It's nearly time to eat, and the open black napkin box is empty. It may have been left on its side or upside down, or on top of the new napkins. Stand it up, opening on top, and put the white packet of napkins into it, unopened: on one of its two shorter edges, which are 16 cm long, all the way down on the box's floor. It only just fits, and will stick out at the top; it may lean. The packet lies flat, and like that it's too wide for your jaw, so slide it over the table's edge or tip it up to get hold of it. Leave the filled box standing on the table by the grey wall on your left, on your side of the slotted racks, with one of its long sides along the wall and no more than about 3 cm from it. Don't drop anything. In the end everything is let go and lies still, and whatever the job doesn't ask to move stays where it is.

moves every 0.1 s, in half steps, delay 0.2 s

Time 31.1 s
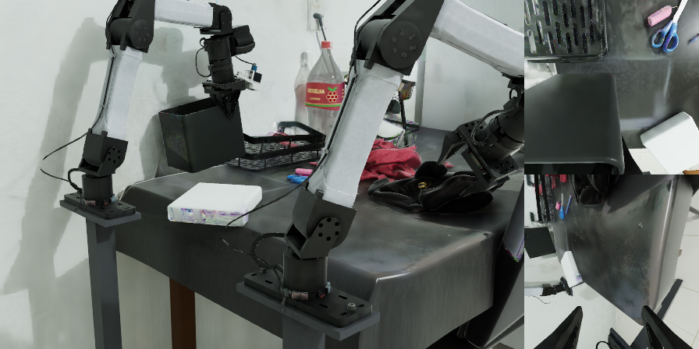C514 R582566511460567562547573450065 L479561646511599509563500423004

L450566472480490526496
L450562470480492526496
L448560469478492526496
L449560467478492526496
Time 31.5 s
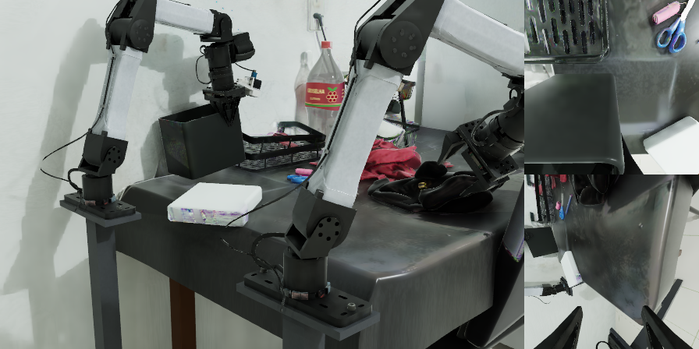C514 R582566511460567562547573450065 L479565646511599510564500423004

L447556467478492526496
L449554463475492528496
L449548463475492528496
L449546463475492528496
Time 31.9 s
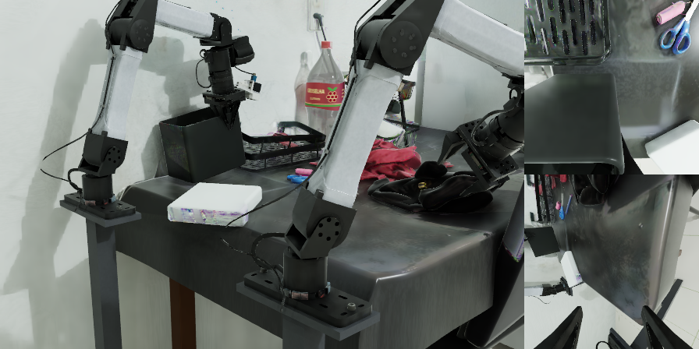C514 R582566511460567562547573450065 L478567647511599510564501423004

L449546463475492528496
L449546463477492528496
L451540462478494526496
L455532462478494522496
L459530462478496520496
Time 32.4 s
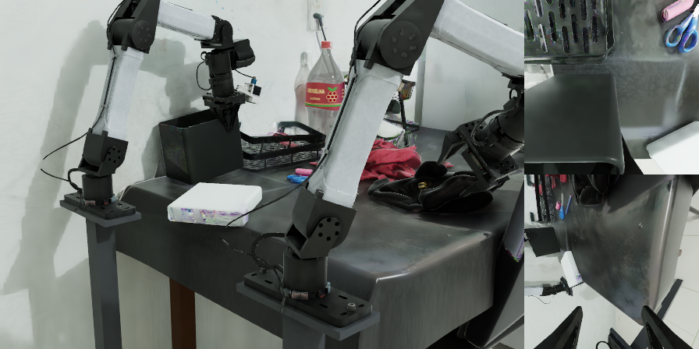C514 R582566511460567562547573450065 L478569648509599510565502424004

L461526460480496518496
L465520461481498516496
L475508470485500511496
L500500500500500500496
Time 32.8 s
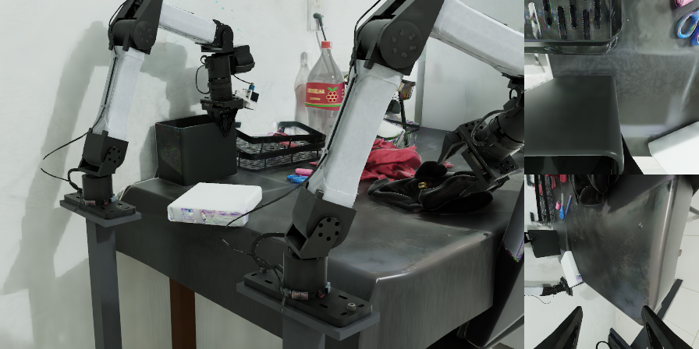C514 R582566511460567562547573450065 L475572646504600506566502425004

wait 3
L500500500500500500526
L500500500500500500526
L502498500500500500518
L506488503
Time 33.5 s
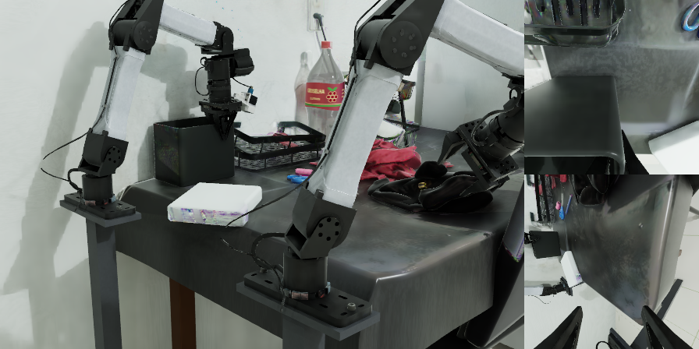C514 R582566511460567562547573450065 L474574646502600505567502425019

L506486503
L506486503
L506486503
L506486503
L506474503
L506460503
L504436500502502496511
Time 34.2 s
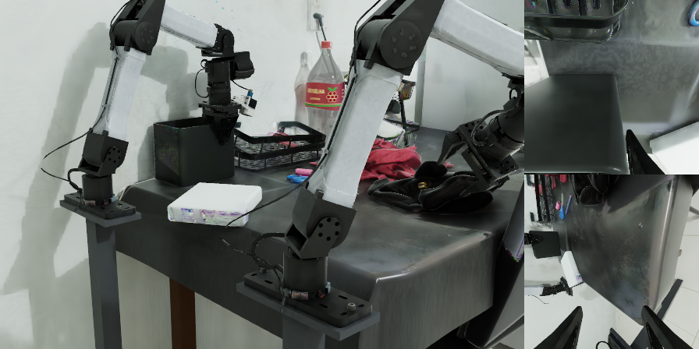C514 R582566511460567562547573450065 L474575645501600504567502426028

L498420496502502496511
L498414476504504500513
L498416456508508503508
L498432430514512505511
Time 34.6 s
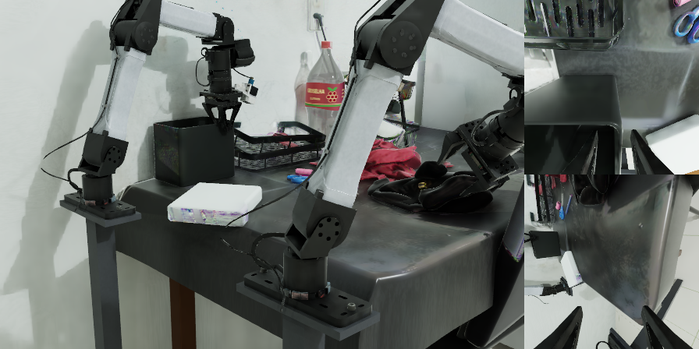C514 R582566511460567562547573450065 L475566647503600506567503426040

L504440412522516504508
L502450406528518504500
L496472435520512506500
L495486443522510504508
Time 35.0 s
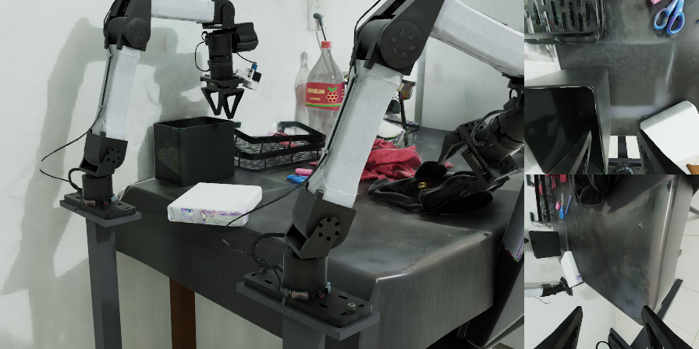C514 R582566511460567562547573450065 L476557637501599512561509421053

L493494441526510504508
L492494427530512503500
L505484444528512496500
L508486453529510492507
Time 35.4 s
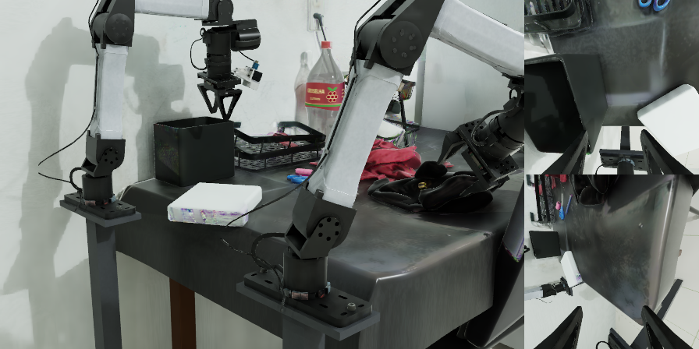C514 R582566511460567562547573450065 L474555624497598519553518417060

L506496452531512493507
L502504436533516495500
L508498451527512490500
L508498457527510488508
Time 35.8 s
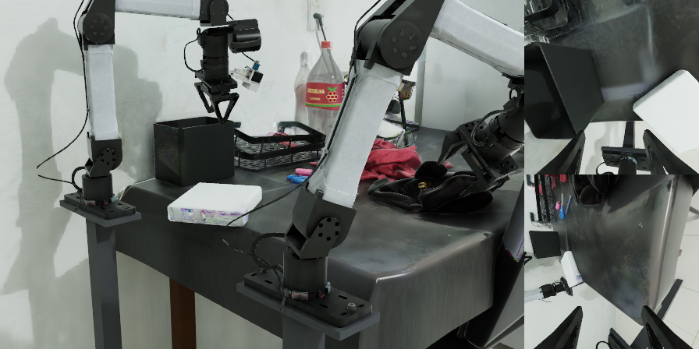C514 R582566511460567562547573450065 L473555612497595530544528415067

L506502454529512488508
L504510436531518491500
L504510426531522489506
L504510432533520487506
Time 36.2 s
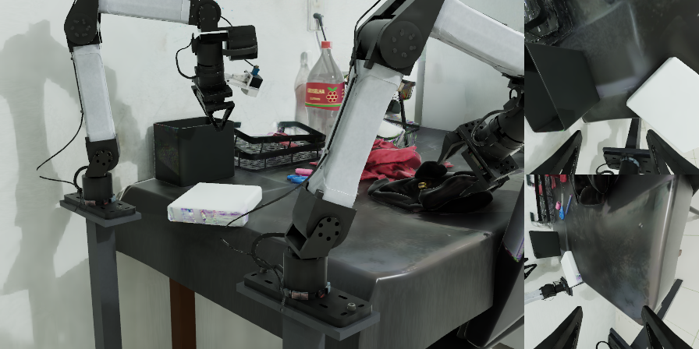C514 R582566511460567562547573450065 L472556600500592540533538414074

L503510440531516487500
L503510440531518485500
L501510438531520485500
L501512446527518486500
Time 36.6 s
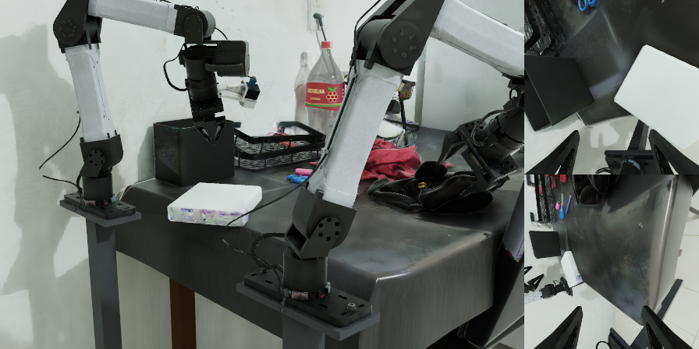C514 R582566511460567562547573450065 L472559586508586551519549415079

L499514444529518486500
L495518443533520489500
L492520451531518493500
L486520451533520493500
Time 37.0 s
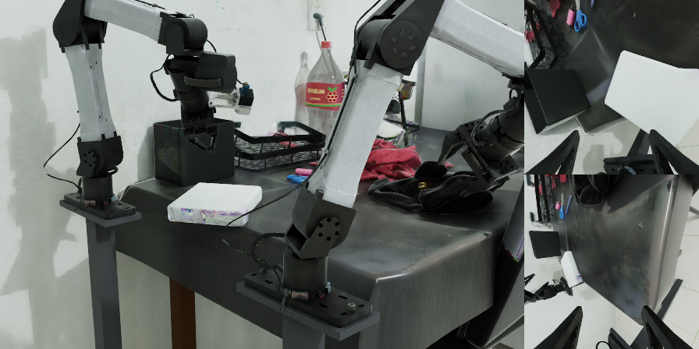C514 R582566511460567562547573450065 L472561574520579558510557418079

L482518452535520491500
L483516462535518493500
L480520458537522493500
L480520458539522489500
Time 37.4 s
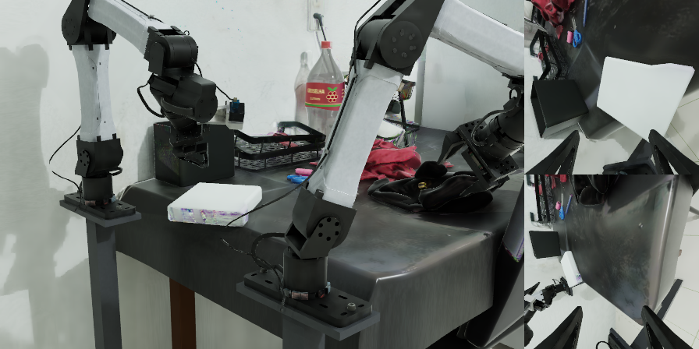C514 R582566511460567562547573450065 L470565562531571563500566425079

L481516470535520491500
L477524466537522489500
L475526468541522488500
L480522480539518489500
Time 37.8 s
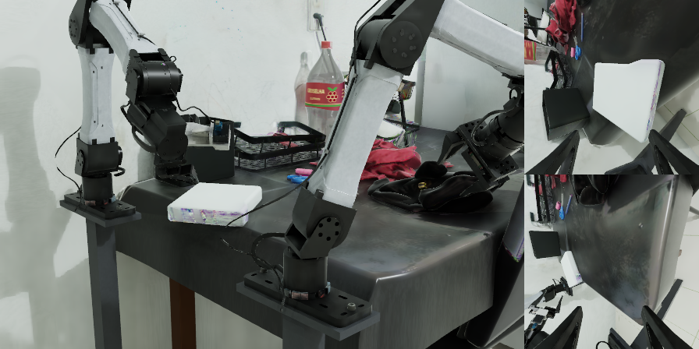C514 R582566511460567562547573450065 L467570551541562567493575434079

L476530480541522488500
L475532484544522484500
L468546493554526485500
L464554499558528483500
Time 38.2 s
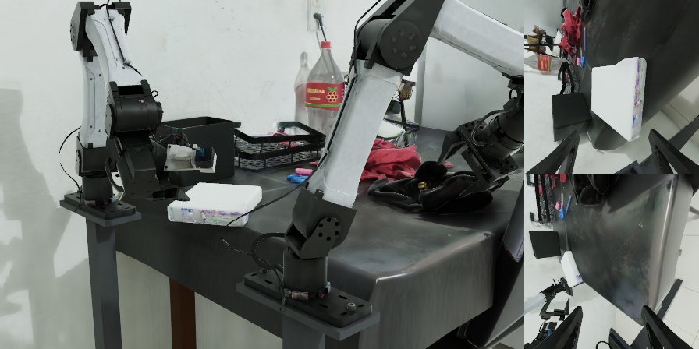C514 R582566511460567562547573450065 L464576544550550571491584447079

L468546517554524483500
L476534526550522482500
L481518528542518484500
L485508529537518485500
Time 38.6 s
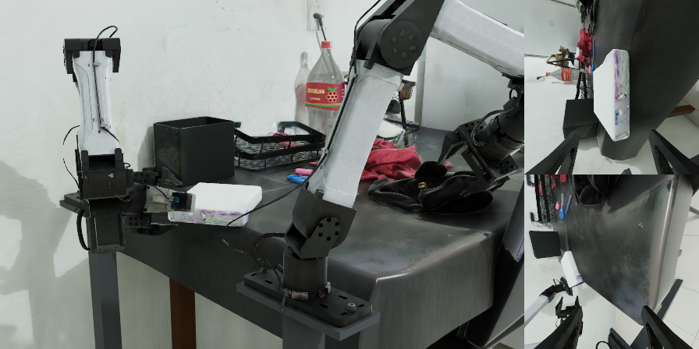C514 R582566511460567562547573450065 L458588542561529574491595470079

L490500527533516489500
L490496527533516491500
L492492525531514493500
L492490523531512495500
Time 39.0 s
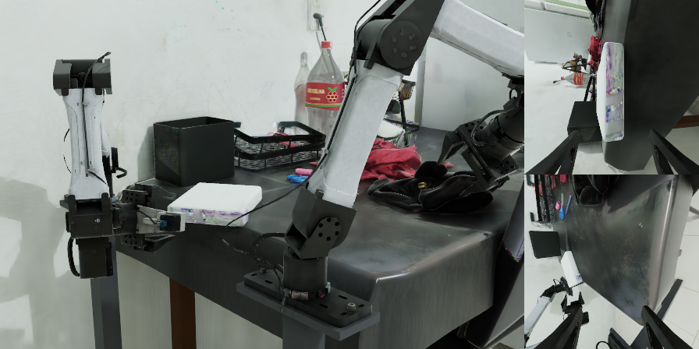C514 R582566511460567562547573450065 L455594545567515572497598482079

L494488520528512496500
L494486520528510496500
L492486521530512497500
L492486521530510499500
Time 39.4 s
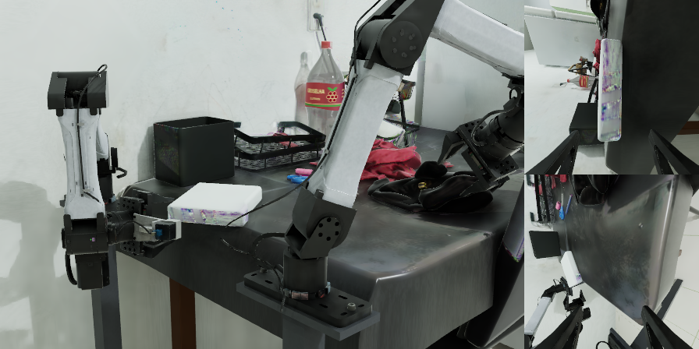C514 R582566511460567562547573450065 L454597547570509570500599487079

L494482520528510500500
L497478514524508500500
L497476512522506500500
L497476512522506502500
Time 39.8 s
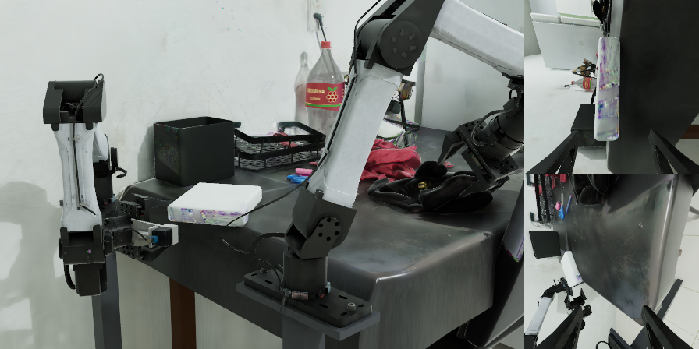C514 R582566511460567562547573450065 L454598548572505569501600492079

L497476512522504502500
L497476512522504502500
L497478510520504502500
L499484506514504501500
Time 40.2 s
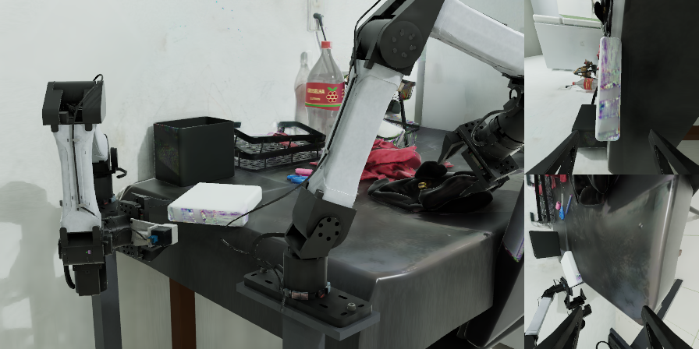C514 R582566511460567562547573450065 L454597549573503568502600494079

L500490502508502501500
L500496500
hold
hold
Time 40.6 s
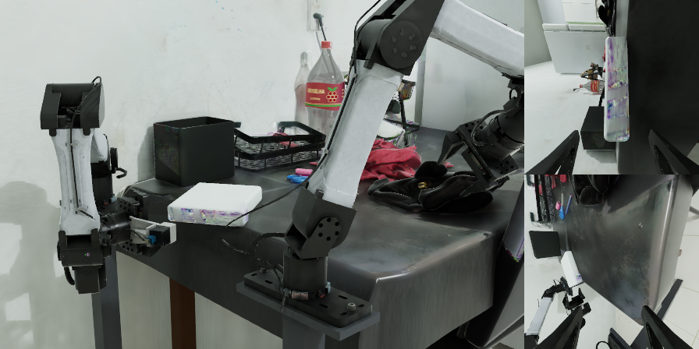C514 R582566511460567562547573450065 L453595550574499567501600501079

hold
L509502509
L519502518
L537502535
L552506549
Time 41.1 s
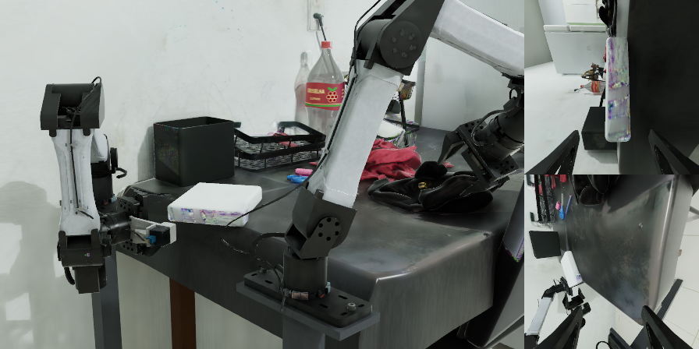C514 R582566511460567562547573450065 L454595550575498566501600502079

L560510551492498499500
L562516546488502497500
L550518528484506495500
L539516517482508494500
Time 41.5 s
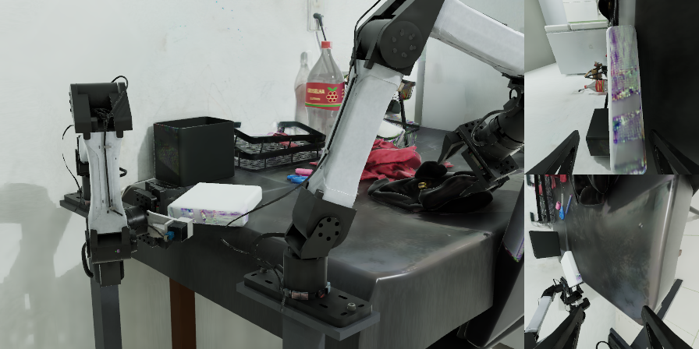C514 R582566511460567562547573450065 L461593558573495569498600508079

L524516504483508492500
L514514499483506492500
L508514497483502492460
L504512500485500493460
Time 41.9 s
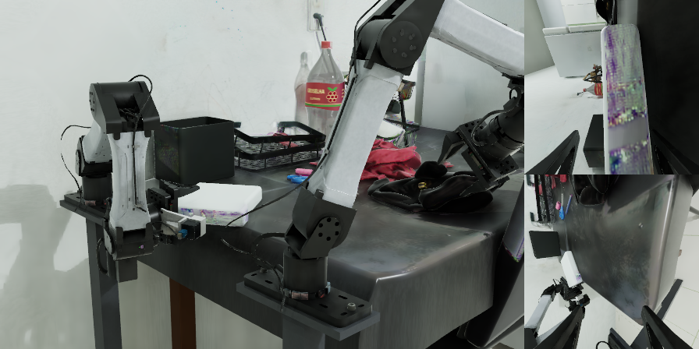C514 R582566511460567562547573450065 L466594562574496567497600508079

L504512502485498493460
L502510504485498493460
L502510504487496493466
L502510502487498493471
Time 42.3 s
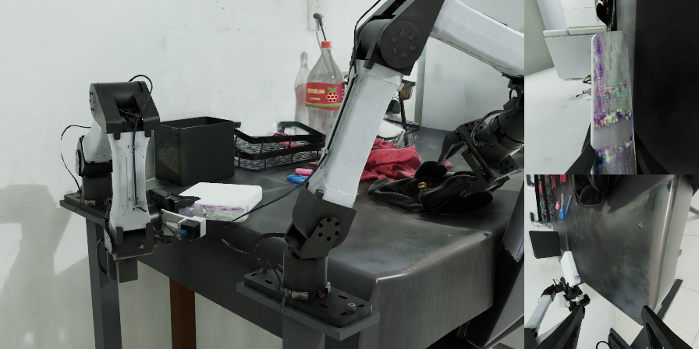C514 R582566511460567562547573450065 L466594561575497566498600507031

L502508502487496493471
L500508500488498495471
L500504500490498495490
L500500498490498495490
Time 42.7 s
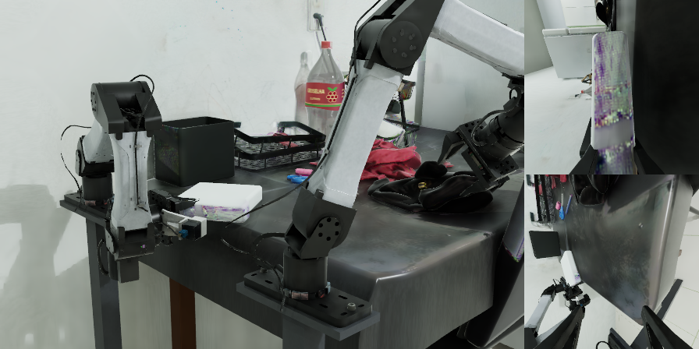C514 R582566511460567562547573450065 L467595562575497566499600506028

L500476498492500495490
L500454498492500495490
L500440498
L498434498
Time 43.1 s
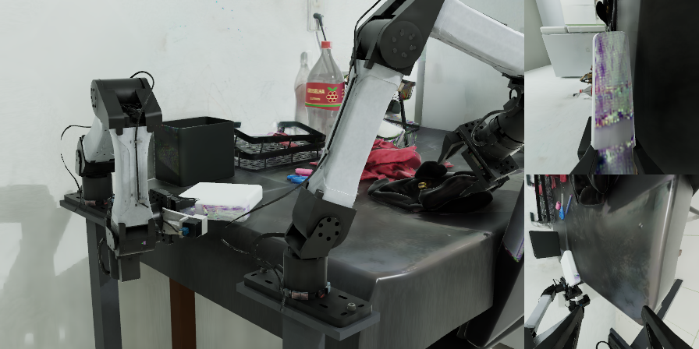C514 R582566511460567562547573450065 L467594562575499566500600502028

L496450502513500507490
L495464506521500510490
L495472506525500512490
L495474506525498512490
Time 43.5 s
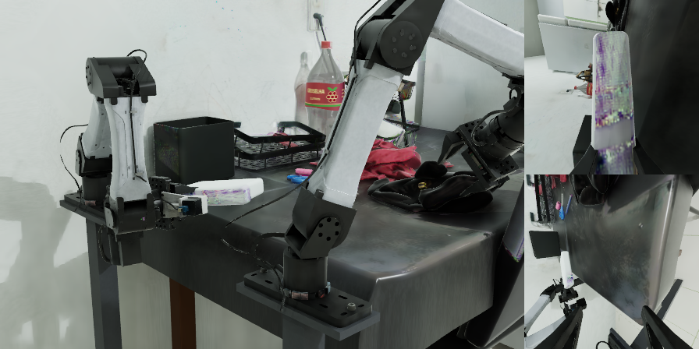C514 R582566511460567562547573450065 L467588561575502566506599490028

L495474506527498514490
L495474506527498514490
L496476504525500514490
L496478504523500512490
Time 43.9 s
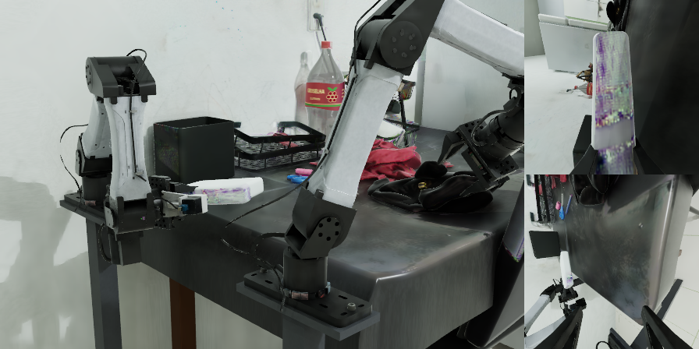C514 R582566511460567562547573450065 L467588561575501566506599491028

L498482502519500510490
L498486502515500509490
L498490500511500507490
L498496500508500505490
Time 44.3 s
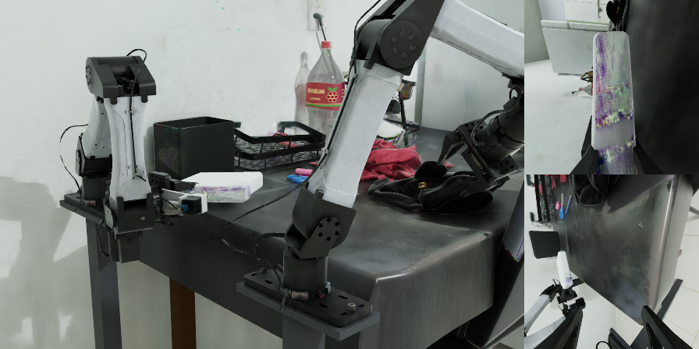C514 R582566511460567562547573450065 L467585561575500566503600497028

hold
hold
hold
hold
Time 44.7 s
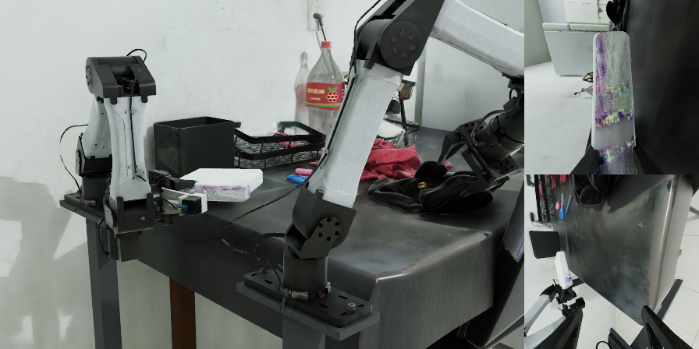C514 R582566511460567562547573450065 L467585562575499566502600500028

L500488502496494502490
L500478502490490501490
L500456504476482500490
L501436506464474497490
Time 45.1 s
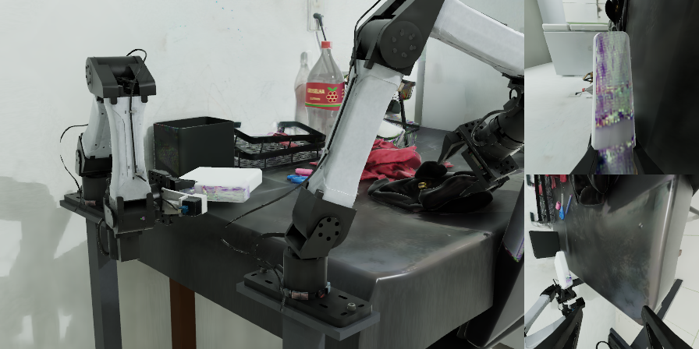C514 R582566511460567562547573450065 L467584562574499567500600501028

L499430514456470500490
L497434516455470504490
L497440514455474508490
L499444512453476510490
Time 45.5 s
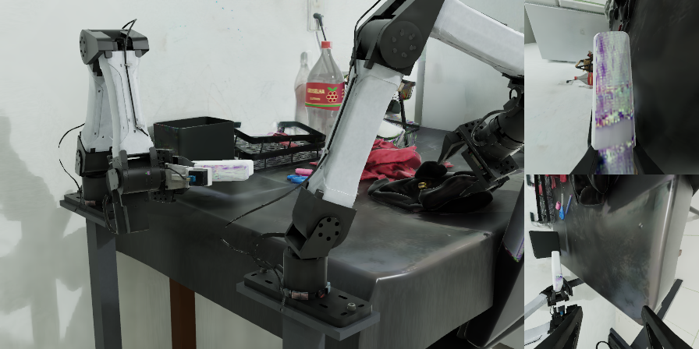C514 R582566511460567562547573450065 L466574564564511576501599485028

L501446514453478510490
L503444514451480510490
L505444512451484510490
L507442513449486508490
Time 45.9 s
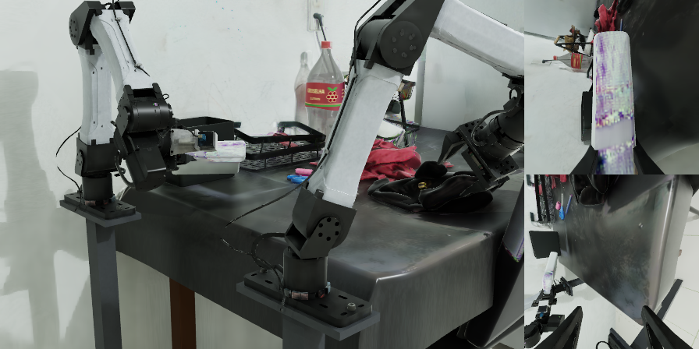C514 R582566511460567562547573450065 L464565568550533580500592462028

L511440515449486504490
L515436517450486502490
L516432519448486497490
L518426524448488493490
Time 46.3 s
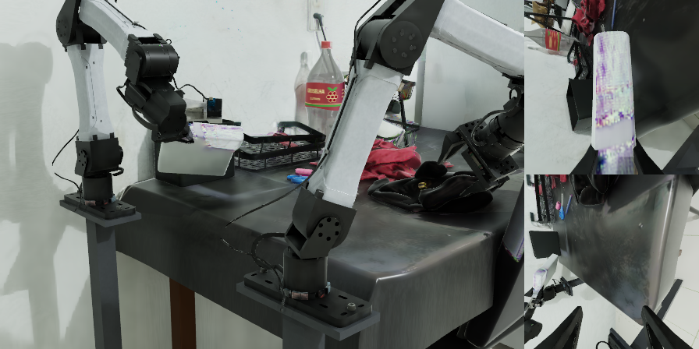C514 R582566511460567562547573450065 L462557573536556574500580440028

L519418530449488488490
L521414534449488484490
L523408540452488476490
L522404544454490470490
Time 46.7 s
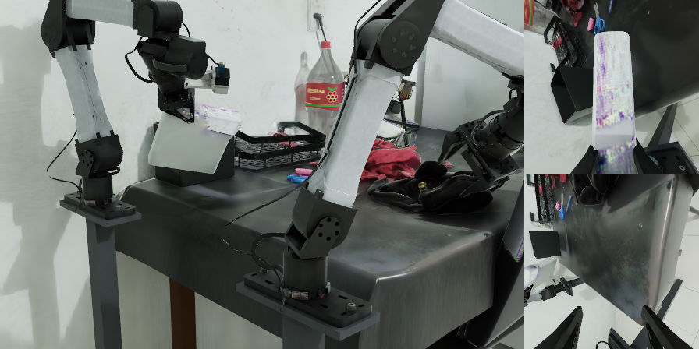C514 R582566511460567562547573450065 L462548580525575561508562422028

L522400548459490464490
L524396552464492457490
L523396556472492451490
L523396558478492448490
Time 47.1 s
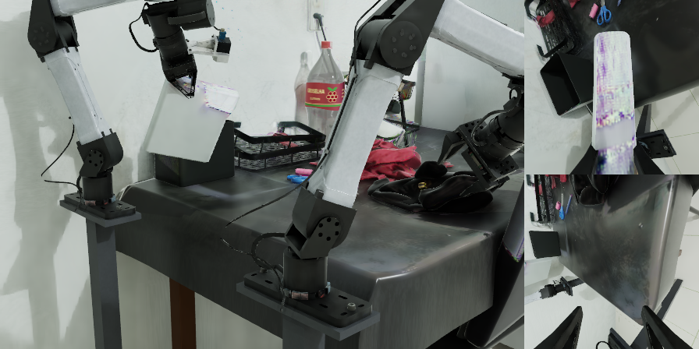C514 R582566511460567562547573450065 L460536589520587546523541412028

L527396563487494443490
L530394567495494439490
L534398573503494438490
L539396580512494435490
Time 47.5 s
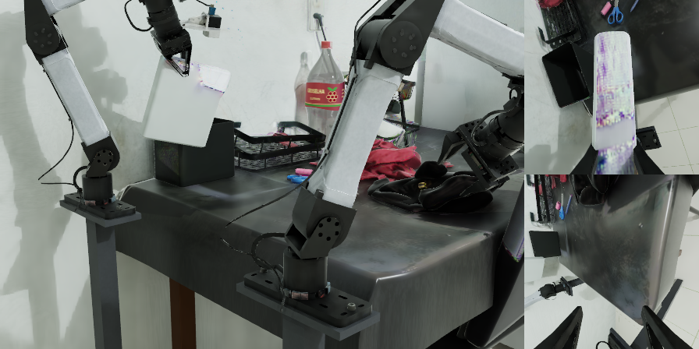C514 R582566511460567562547573450065 L456527600523591535538524411028

L547406564517500441490
L552406575525500442490
L548404589529496440490
L548408589531494442490
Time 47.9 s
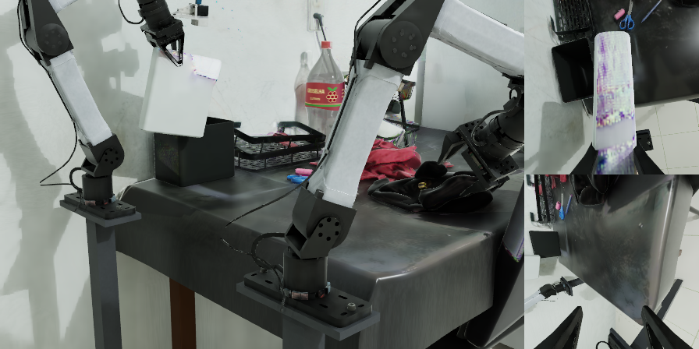C514 R582566511460567562547573450065 L452523608529591530550513414028

L545412600537494445490
L543416606539496447490
L539420608538494451490
L535430607538494457490
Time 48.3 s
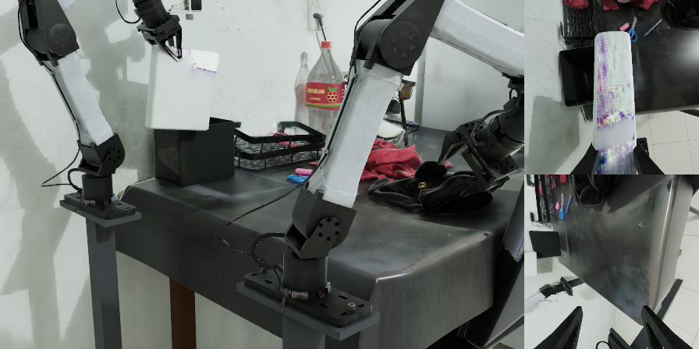C514 R582566511460567562547573450065 L450521615536588531558505418028

L535436599538498461490
L530438597539498463490
L528436593541498467490
L529434587543500470490
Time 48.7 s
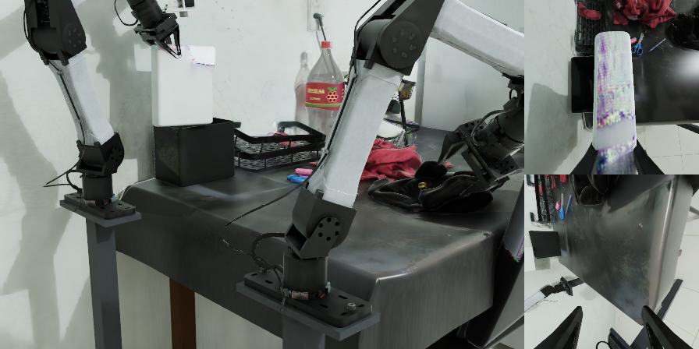C514 R582566511460567562547573450065 L449521623541585534564499423028

L531434581543502472490
L527434577540502473490
L525434577540502475490
L523436576542500476490
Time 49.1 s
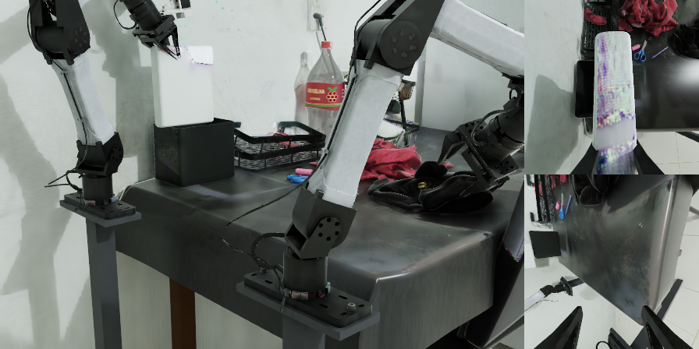C514 R582566511460567562547573450065 L448521627544583535567496426028

L523434576542500476490
L524434574542500478490
L524432568544502478490
L526432565544502480490
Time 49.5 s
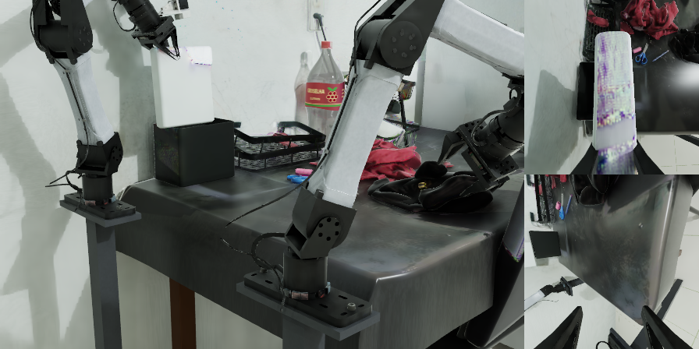C514 R582566511460567562547573450065 L447522630545582535568494427027

L527432563544504482490
L525430560544502482490
L525430558542502482490
L525430558542502482490
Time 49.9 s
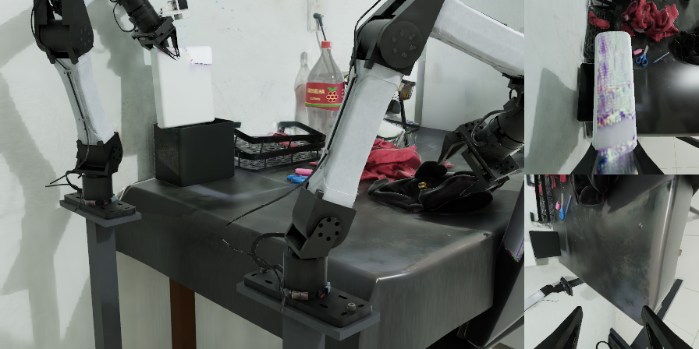C514 R582566511460567562547573450065 L447522631546581536568494427027

L523432556542502482490
L521436554540502483490
L518442548535502487490
L514448541531500489490
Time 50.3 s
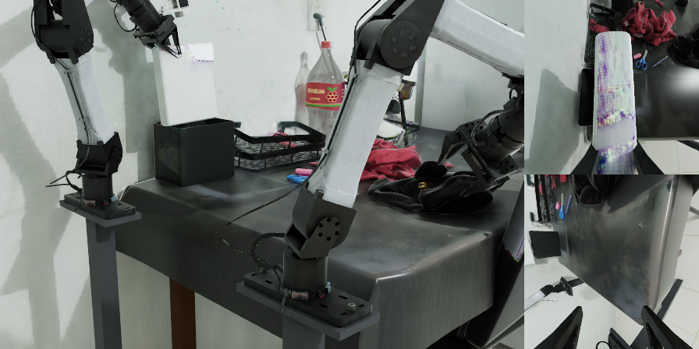C514 R582566511460567562547573450065 L448521633548579538567495426027

L513454535527500490490
L510460529525500492490
L508466523519500494490
L505476516514500495490
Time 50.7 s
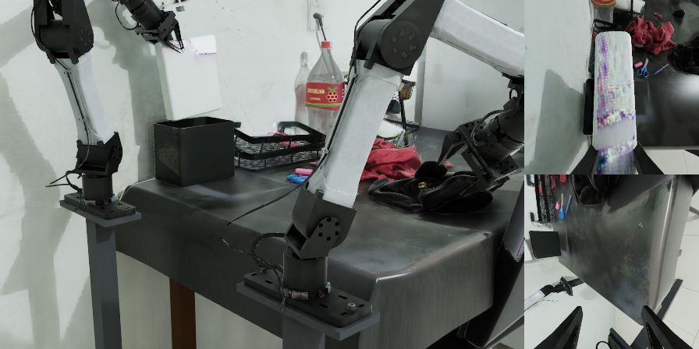C514 R582566511460567562547573450065 L449517636551574544567498426027

L503488512508500499490
L501498506
hold
L500504500
